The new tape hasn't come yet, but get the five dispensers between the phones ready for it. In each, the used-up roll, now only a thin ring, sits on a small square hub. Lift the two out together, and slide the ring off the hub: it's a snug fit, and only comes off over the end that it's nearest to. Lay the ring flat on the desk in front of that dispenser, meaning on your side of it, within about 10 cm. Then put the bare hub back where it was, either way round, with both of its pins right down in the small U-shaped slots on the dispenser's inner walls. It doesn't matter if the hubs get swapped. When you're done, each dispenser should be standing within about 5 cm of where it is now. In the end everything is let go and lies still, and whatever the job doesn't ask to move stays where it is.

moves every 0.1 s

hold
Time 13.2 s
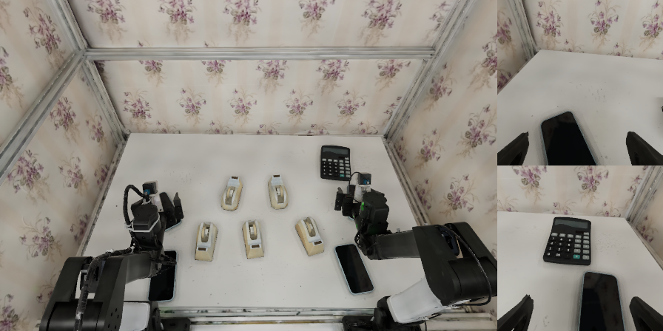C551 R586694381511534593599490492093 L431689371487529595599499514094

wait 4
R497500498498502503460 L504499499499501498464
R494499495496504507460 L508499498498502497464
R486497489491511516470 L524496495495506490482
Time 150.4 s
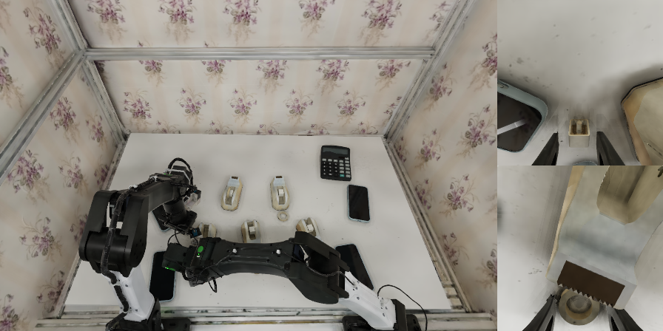C551 R468718322489595529593499536049 L446716354500600499591500458037

R503504499 L500500501500500501475
R503505499 L500500501500500500475
R503504499 L500500501500500500486
R503504499 L500500501500500500495
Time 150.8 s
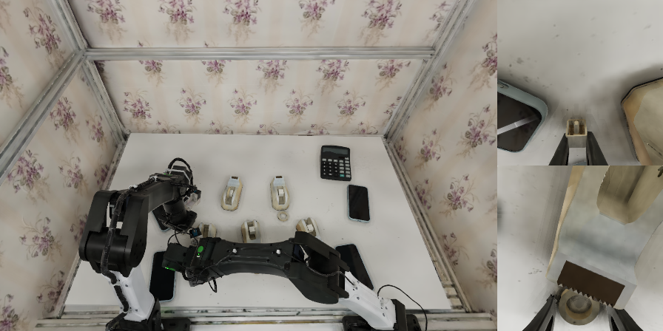C551 R468718322489595529593499536049 L446716354500600499591500458017

R503504499 L500500501500500500495
R503504499 L500500501500500500495
R503503499499500499508 L500500501500500500505
R504501499499500499508
R506490498499500499505
R508480497 L500499500
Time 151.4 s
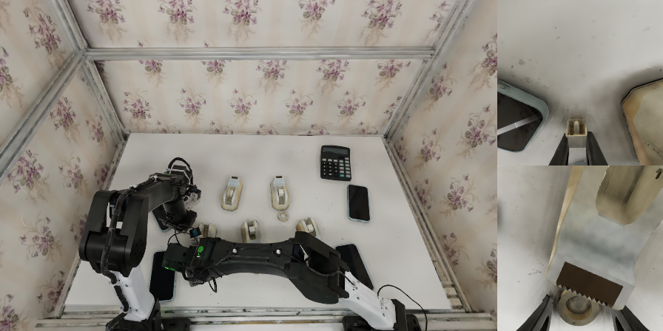C551 R468718322489595529593499536056 L446716355500600500591500458017

R511459495 L500491500500504501500
R513439495 L500483500500507501500
R515423493 L500467500501514501500
R510409493500500505500 L501453498502521501500
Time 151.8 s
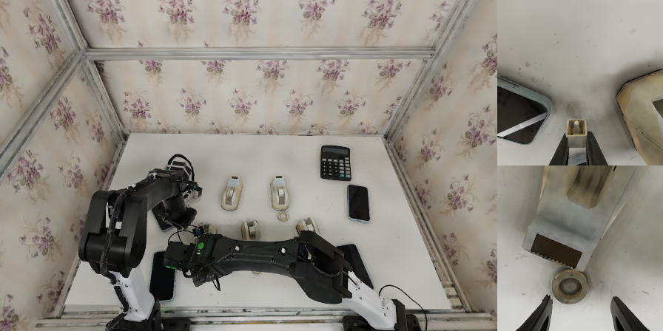C551 R473711321496596528593494536056 L447711356500600500587500451017

R517417486501500507500 L506448495504530501500
R528432479500500506500 L510450492504537501500
R541458473500500504500 L519467487503545502500
R545477471500501503500 L524480485502551503500
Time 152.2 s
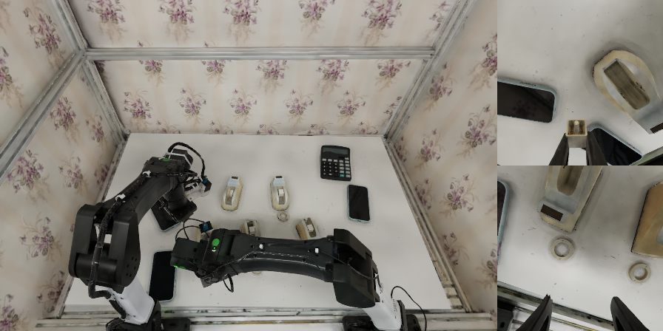C551 R480697316493596528592496538056 L450698356500600505570504428017

R534486478500502504500 L529491485503555503500
R518485486501503508500 L531496487505556503500
R501481495501503510500 L527502488504550502500
R496479499501503510500 L523510489503543502500
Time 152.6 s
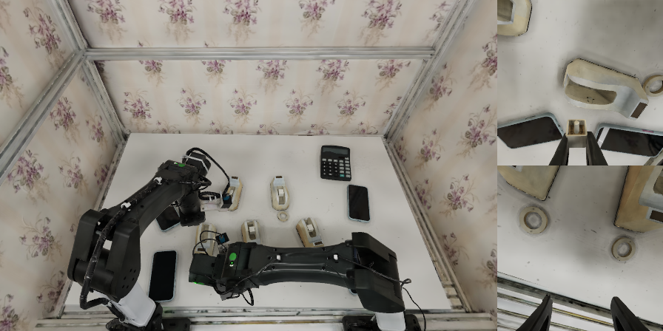C551 R492700309497596527592492538056 L460695352502600507522507403017

R493477501501502509500 L515514492501530502500
R494477501501502508500 L510516494500520502500
R496477500501502507500 L505514497499511501500
R497477500501502507500 L502513497498506501500
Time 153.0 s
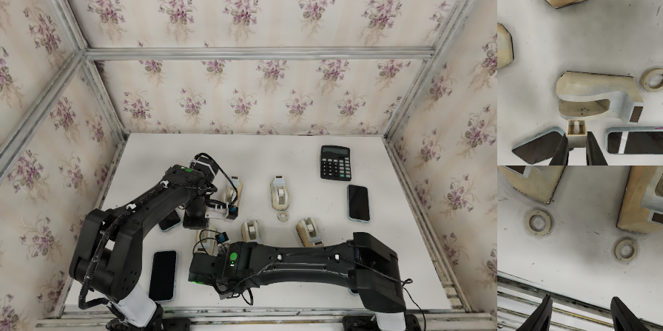C551 R491699309494596528593495538056 L465698350503600508497508400017

R497480500501502506500 L500512496498503501500
R498486500501501504500 L500511496
R499494500 L499510496
L499509495
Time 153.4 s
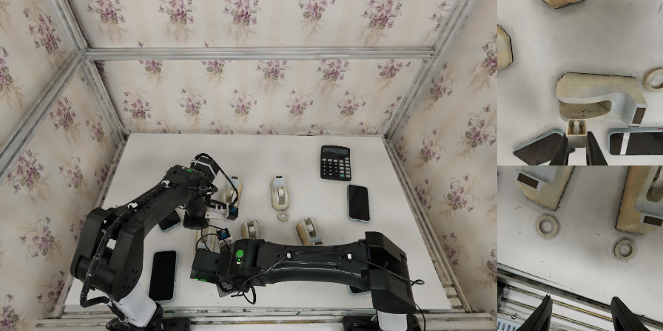C551 R491694309490595528593499536056 L465699350503600508496508400017

L499509495
L500507496
L501504498
R498500501 L500502499
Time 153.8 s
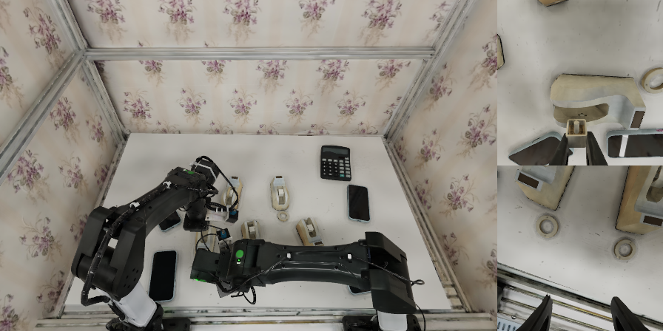C551 R491694309490595528593499536056 L465701349502600506495506400017

R498500501
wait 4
L501500500
L502501500
L501504499498500501500
L501508498497500501500
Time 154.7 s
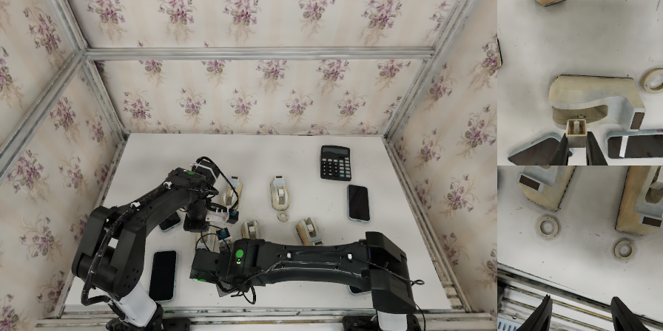C551 R490694309490595529593499536056 L465701349502600506494506400017

L500512498495500502500
L500513497495500502500
L500514497495500502500
L500513498495500502500
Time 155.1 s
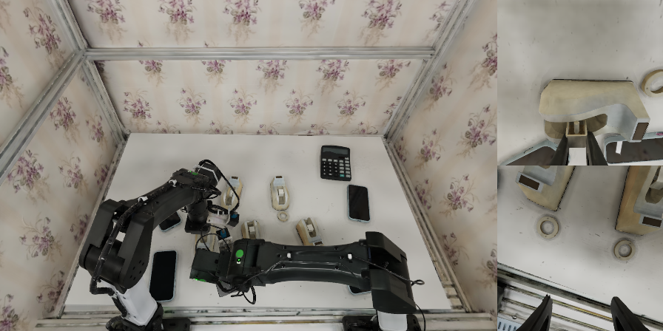C551 R490694309490595529593499536056 L465705348500600500494500400017

L500512498496500502500
L500510499497500502500
L500505499
L499503499
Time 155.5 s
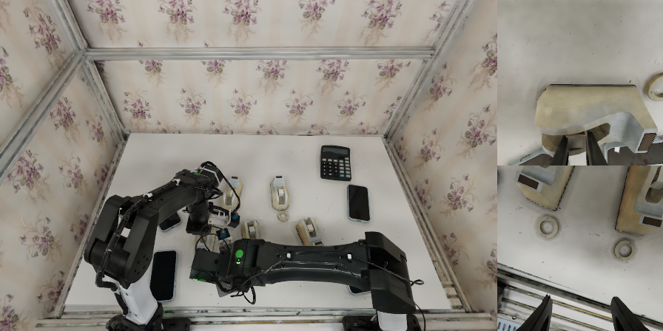C551 R491694309490595529593499536056 L465708349499600499494499400017

L499503499
L499503499
L499503499
L499503499
L499503499
L499503499
L499502499499500501514
L499501499499500500514
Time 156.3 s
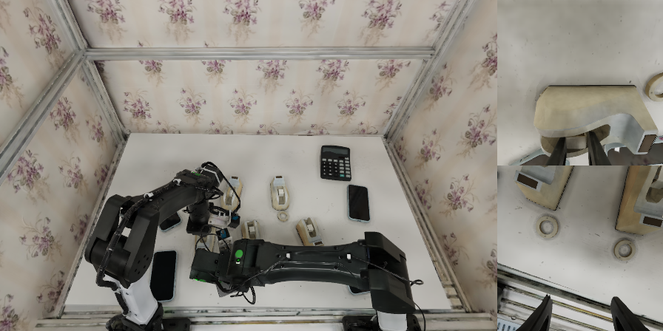C551 R491694309490595529593498536056 L465708348499600498494498400025

L500500500499500500509
L500498502
L500495503502500499500
L501491505504499498500
L502479507509499496500
L503467509513500495500
L503458510516500493500
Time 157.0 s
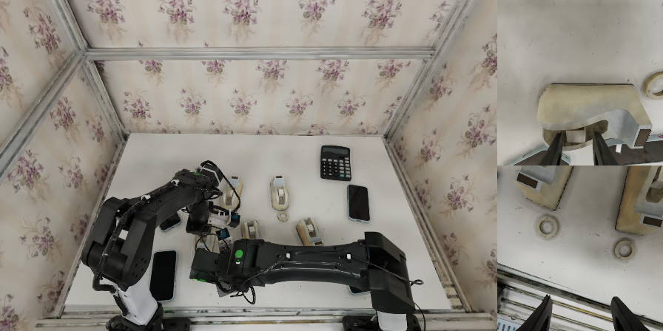C551 R491694309490595529593498536056 L465705349501600502494502400030

L503455509517499493500
L502467508512500495514
L502478506507500497514
L507486517503501498508
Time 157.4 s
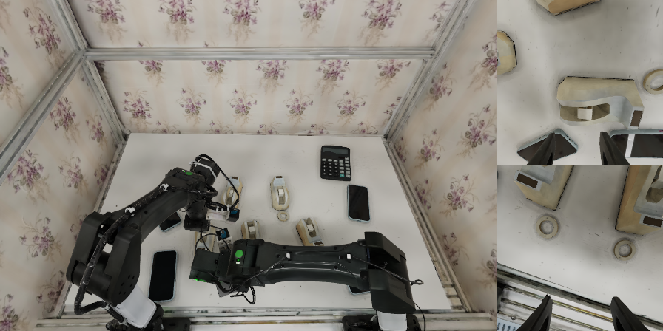C551 R491694309490595529593498536056 L466698350504599511494511401043

L513487528502502497500
L523487549500505496500
L529488561498506496500
L534488568496508495500
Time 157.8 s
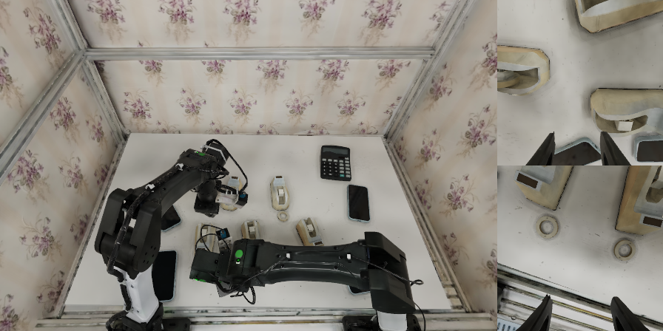C551 R491694309490595529593498536056 L473697366505599509489509401044

L534488567495509495500
L529492553494508495500
L523496539493507496500
L512500517492504498500
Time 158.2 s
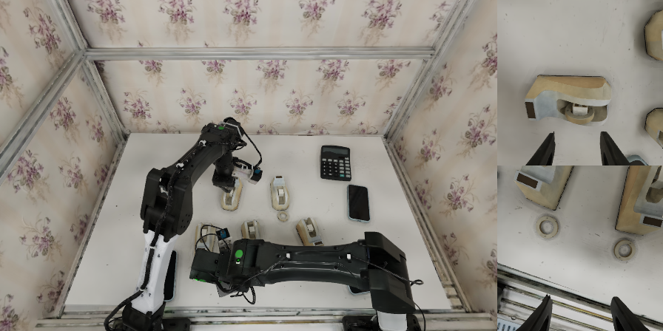C551 R491694309490595529593498536056 L485699388509599506482507402044

L507501505492503498500
L501498495493502499500
L501493495496501498500
L501490496498500498500
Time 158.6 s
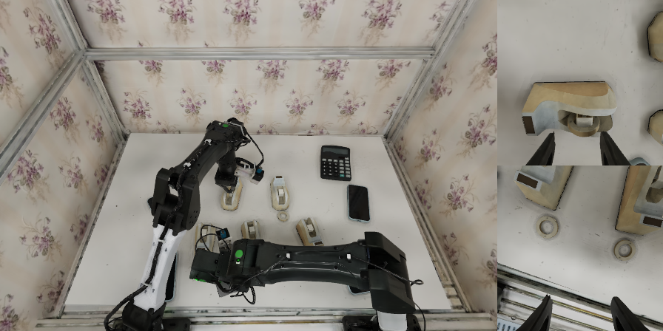C551 R491694309490595529593498536056 L485702388507600499480500402044

L502489498
L502489500501500497500
L502491501501500497500
L502491501501500497500
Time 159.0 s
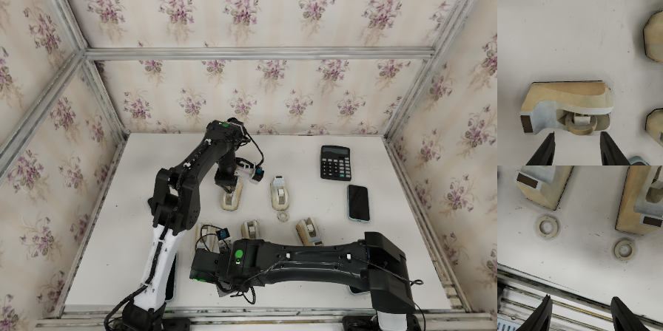C551 R491694309490595529593498536056 L485701388507600498480500402044

L502491501501500497500
L501492501
L500493501
L499494501
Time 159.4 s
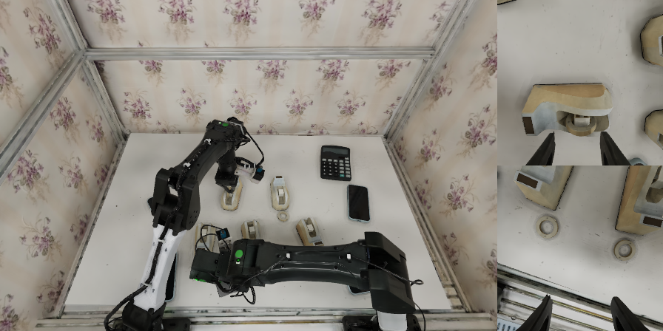C551 R491694309490595529593498536056 L486701388509600498480500402044

L499494501
L499494501
L500494501
L500494501
L500495501
L500495501
L500495501
L500496501
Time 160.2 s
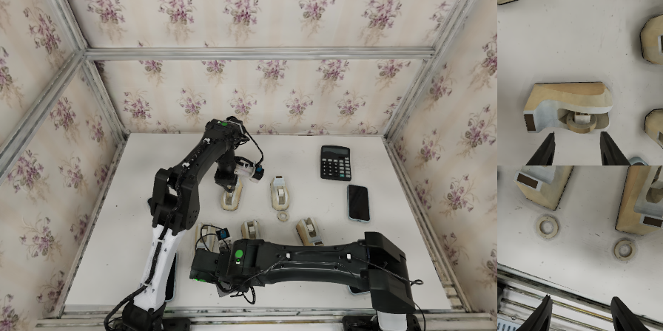C551 R490694309490595529593499536056 L486700388510600498480500402044

L500497500
hold
hold
hold
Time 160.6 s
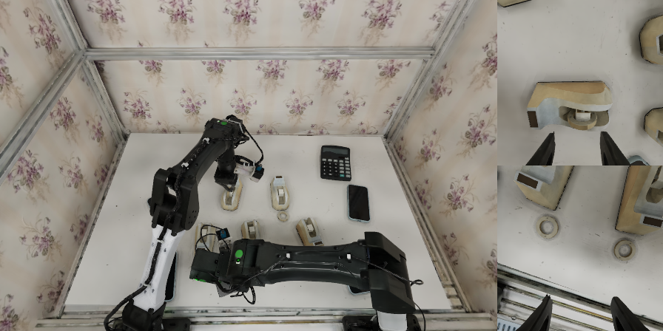C551 R490694309490595529593499536056 L486699388510599499480501402044

L500502500
L500502500
L500502500
L500502500
L500502500
hold
L498502499
L496502498498500501500
L495507497497500501500
L495512496495500502500
L496519496494500502500
L497526495493500503500
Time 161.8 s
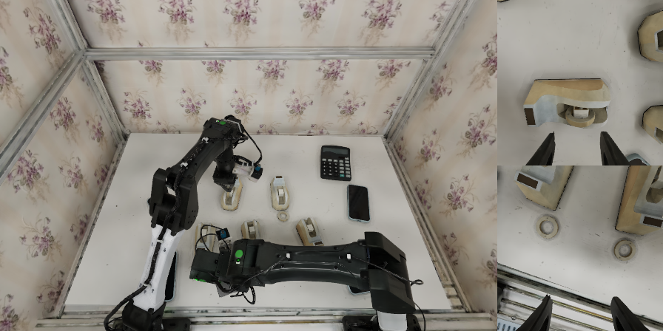C551 R490694309490595529593499536056 L485699388510600498481500402044

L498531495492500503500
L498535495491500503500
L498534495491500503500
L498530495492500503500
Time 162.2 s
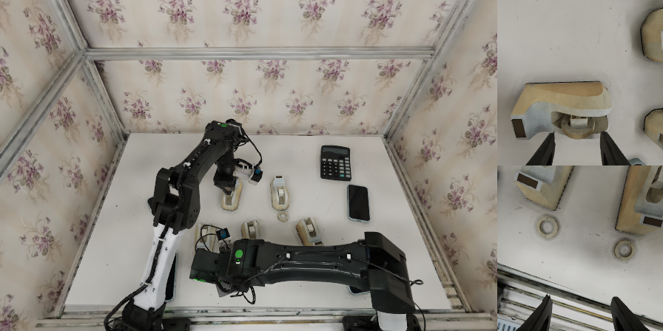C551 R490694309490595529593499536056 L484703387508600495481496402044

L498523496494500502500
L499518497495500502500
L499517497496500502500
L499517497496500502500
L498518496495500502500
L498518496495500502500
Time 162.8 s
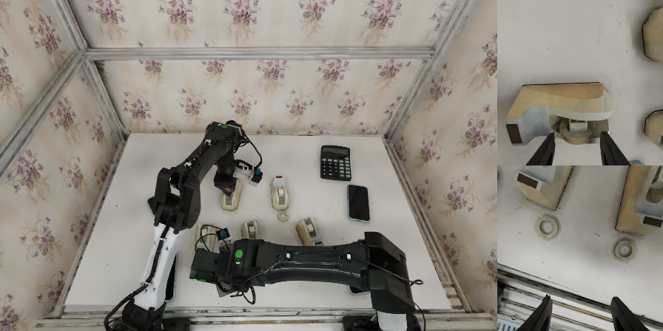C551 R490694309490595529593499536056 L484705387508599493481495402044

L499517496496500502500
L499512497497500501500
L499505498
L499502499
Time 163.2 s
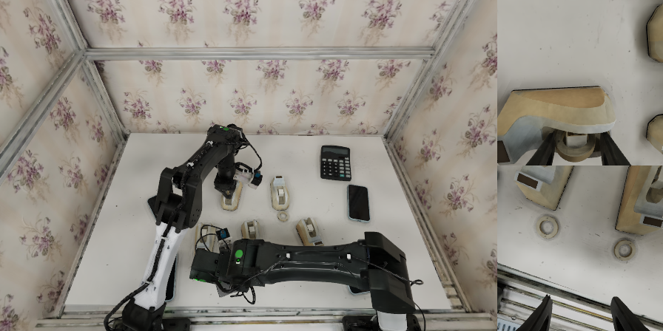C551 R490694309490595529593499536056 L484708386507599490481492402044

L499502499
L499502499
L499502499
hold
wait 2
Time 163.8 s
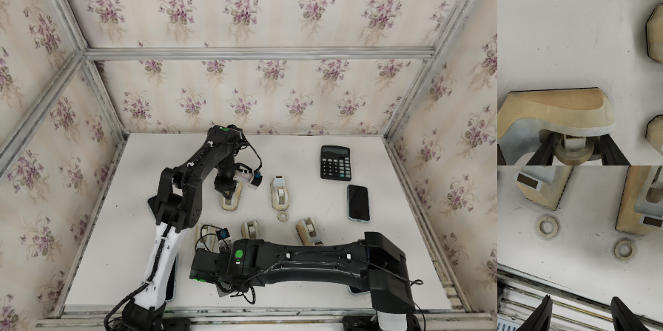C551 R490694309490595529593499536056 L484708386507599490481491402044

hold
L500500500500500500486
L500500500500500500486
L500500500500500500492
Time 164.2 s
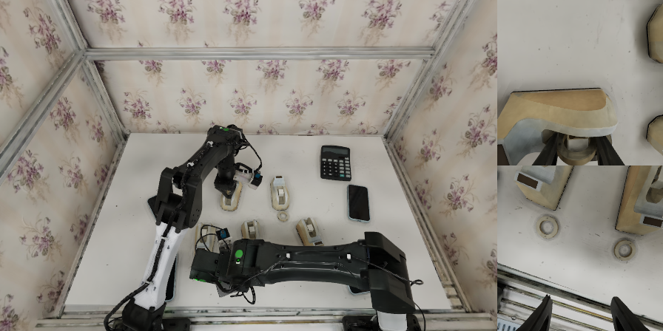C551 R490694309490595529593499536056 L484708386507599490481491402036

L499500499500500501494
L499500500500500501494
L500500500500500501494
L500499500500500501504
L499499500
L500497500
R501499500501499499500 L500495500501500500500
R502498503505496497500 L500486501503500499500
R504497505509494494500 L501477502505500498500
R507494508516489489500 L501462502508500497500
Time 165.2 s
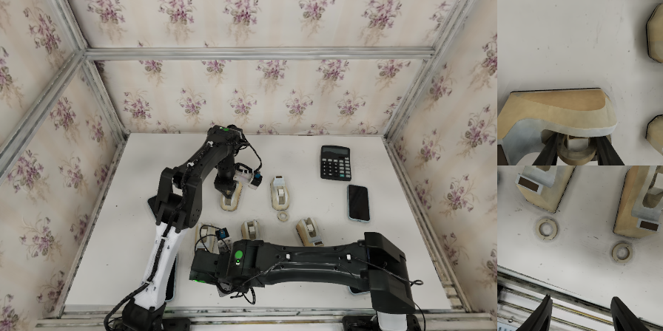C551 R491694310491594533592495539056 L484708386506599490481491402036

R509492511522485485500 L501446502511500496500
R512491514526481482500 L502436497513493495500
R515489517529480480500 L504433493513487495500
R516488520531479479500 L506447483510473497500
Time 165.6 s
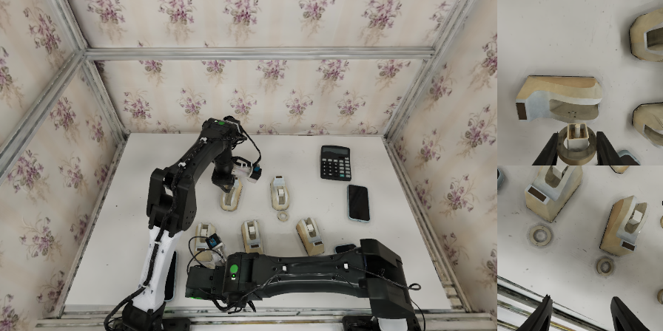C551 R491692312495587549584477549056 L483698385508600497485498401036

R519490521532480477500 L510462478507463498500
R520491521533479477500 L512474471504452498500
R517487521533479478500 L517477470504445498500
R514482520534479480500 L517475471505440498500
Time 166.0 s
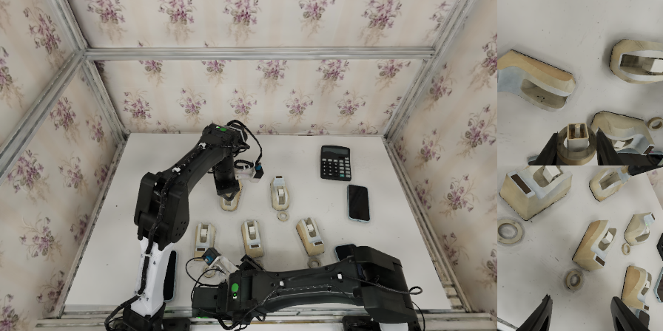C551 R497692317500570571564445554056 L484692374505600498523497403036

R511475520534479482500 L516472473506437498500
R509470519534479484500 L514473472506436498500
R508468519534479485500 L513474471506436498500
R506469517532480487500 L512476472505439498500
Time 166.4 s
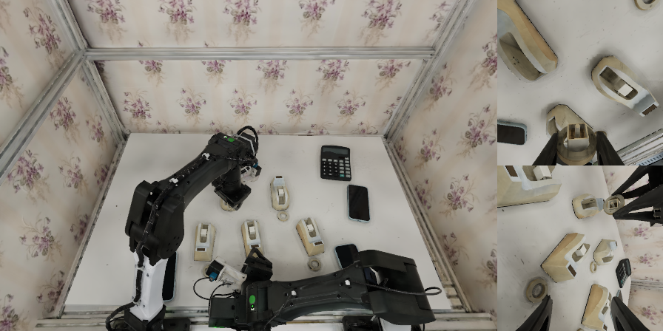C551 R502690322493545589533417545056 L488688361501600500576500436036

R503470515530481488500 L511477474505442498500
R499470513528483490500 L509479475504446498500
R497469512527485492500 L507481474503449498500
R496469511526486493500 L506481473503451498500
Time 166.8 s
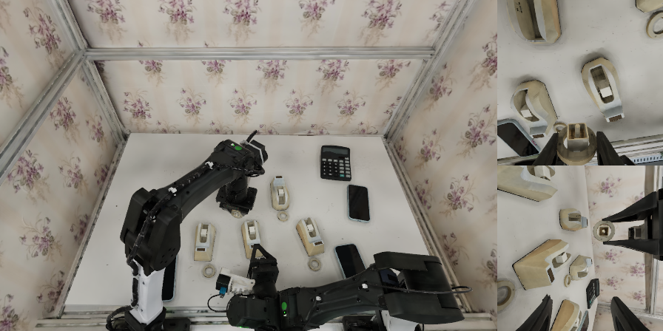C551 R504689325479526594510405529056 L492686353499600501598502480036

R497467512525487495500 L506481473503453499500
R498465517524488496500 L507481473503457499500
R498467521523488497500 L507482474503460499500
R496472522519489497500 L506485477503467499500
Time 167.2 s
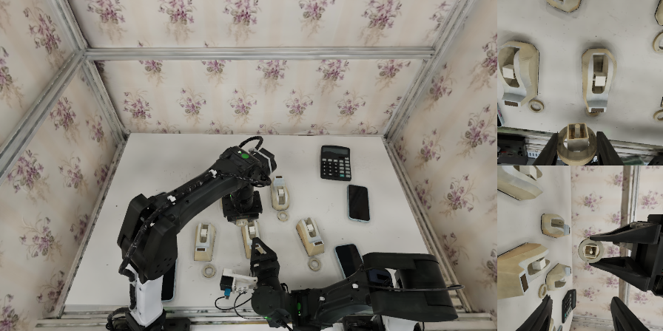C551 R505685330471511595498401511056 L495684345497600500598503518036

R493476521515489498500 L505486480503474499500
R492476513511491502500 L503487487503482499500
R492480506507493504500 L501488492503489498500
R494488500504494504500 L500488495503493498500
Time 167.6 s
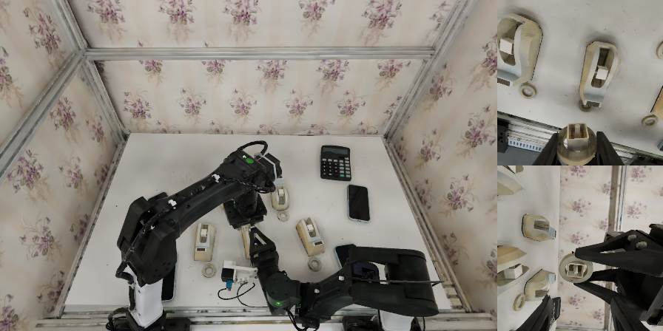C551 R504681335467504594495400502056 L496683342496600499594504533036

R497492500502496503500 L499488496504496498500
R498495500501497503500 L499488496504498498500
R499496500501497503500 L499488497504499498500
R499495500501497504500 L500487497504499498500
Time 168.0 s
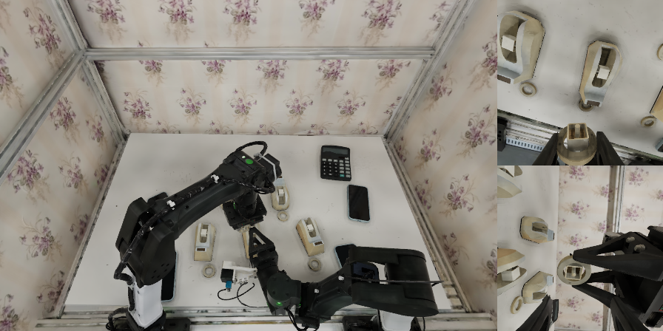C551 R503681335465503594494400501056 L496683341496600499593504535036

R500496500501498504500 L500489498503499498500
R501497500501498503500 L500494499
hold
hold
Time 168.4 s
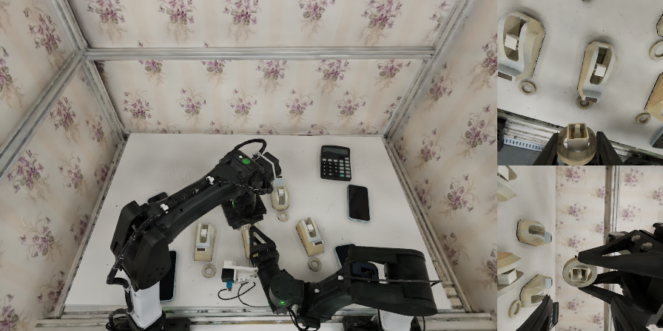C551 R503679335463501593498400500056 L496680341498600502593501536036

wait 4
R500501498
R499501495
R499501494
R499501493
R499500494
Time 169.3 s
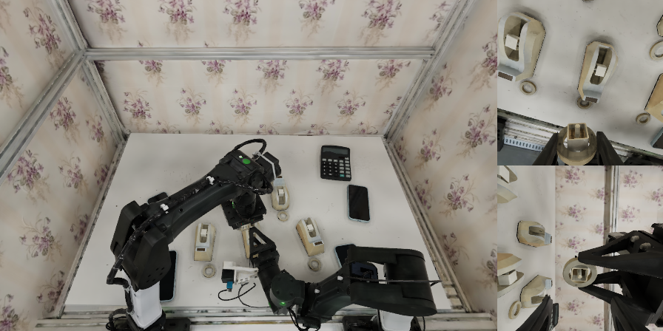C551 R503680334463500593498400500056 L496680341498600502593501536036

R500500495
R501500497
R501500498
R501500498 L503501498
R501500498 L505500495
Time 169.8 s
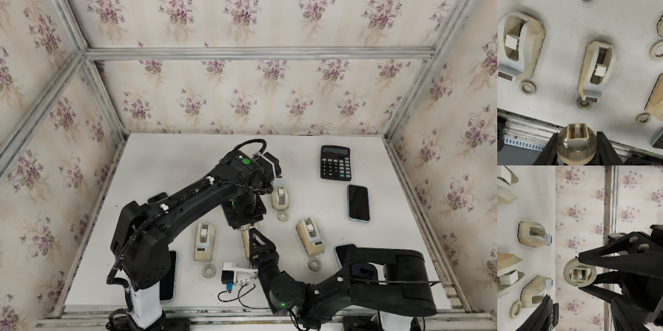C551 R502680334463500593498400499056 L496680341498600502593501536036

R501500498 L509500491
L511500489
L512500489
L511500490
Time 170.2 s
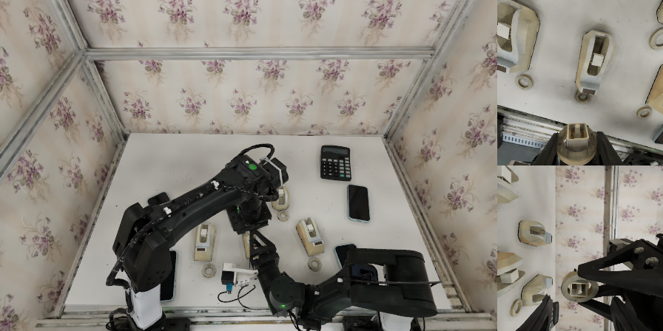C551 R503680333463500593498400499056 L499680337498600502594501534036

L509500492
L508500494
L506500497
L504500498
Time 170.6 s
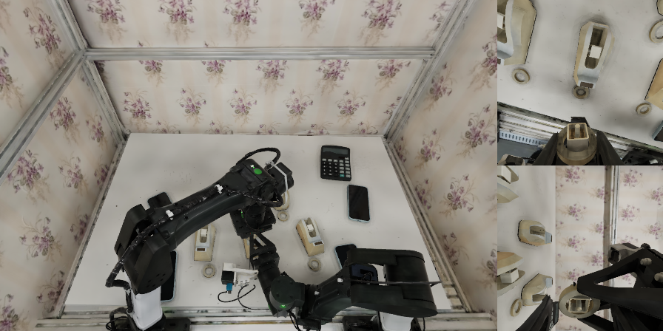C551 R503680333464500593498400499056 L501680335498600502594501535036

L503500500
L502500501
L502499501
L502500501
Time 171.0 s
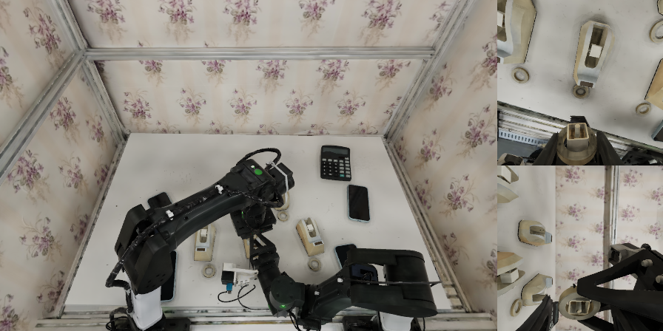C551 R503680333464500593498400499056 L501680334498600502593501535036

L502500501
L502500501
L502499502
L502499501
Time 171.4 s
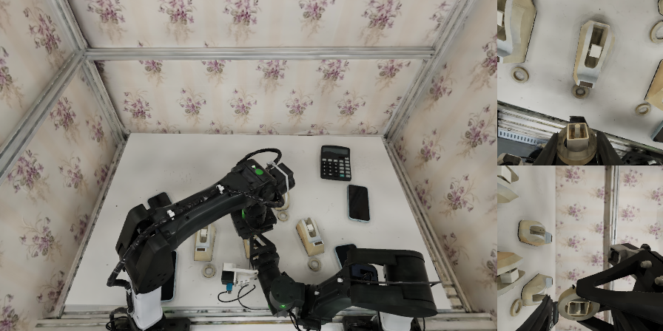C551 R503680333464500593498400499056 L502680334498600501593502536036

hold
hold
hold
R499500500499500500469
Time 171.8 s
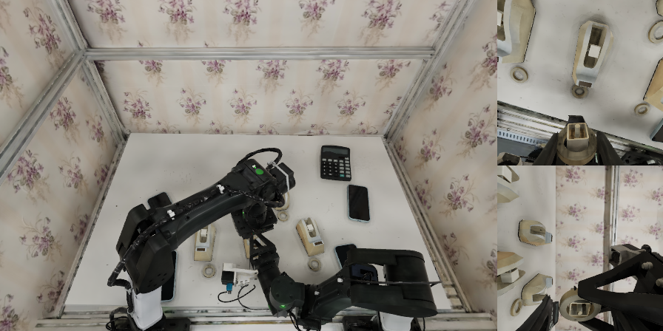C551 R503680333464500593498400500056 L502680334498600502593501536036

R499500500500500500469
R499499500500500501484
R499498500500500501490
R499498500500500501490
R499498500500500501490
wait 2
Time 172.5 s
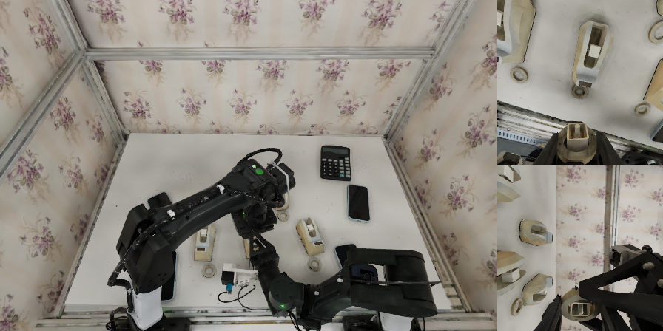C551 R503680333464501593497400500036 L502680334498600502593501536036

L500500501500500500514
L499500501500500500508
L496500507498500501500
L493500512497500502500
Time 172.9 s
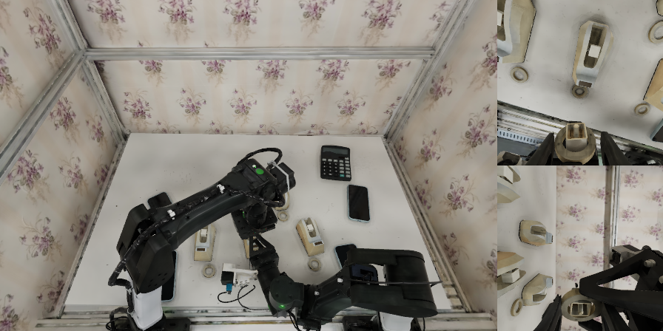C551 R502680333463501593497400500036 L502680335498600501593502536045

L493501513496501502500
L491503511495501502500
L494502505496501501500
L497501501497501501500
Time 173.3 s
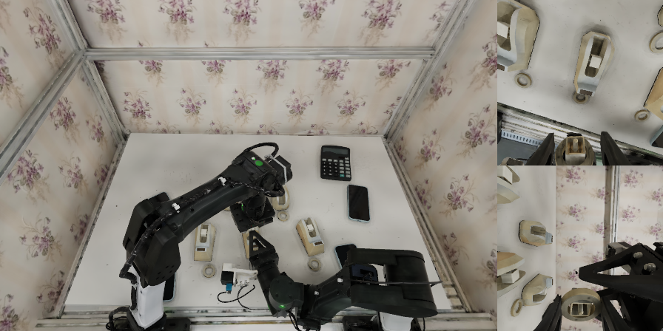C551 R502680333463501593497400500036 L501680339496600500593504537045

L499500498497501500500
L499501499
L499502498
L499502499
